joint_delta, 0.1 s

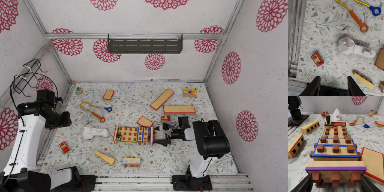R joints 4 100 28 11 -74 -61, 244 -126 59, 7 97 -24, 100 -7 2, 77. L joints 12 71 76 -79 0 -1, 237 350 223, 29 6 -95, 20 -98 0, 45. Camera -130 -65 890, 63 1 -77, 0 -100 -1

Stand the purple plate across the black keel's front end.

R508516498521509520459 L500500500500500500501
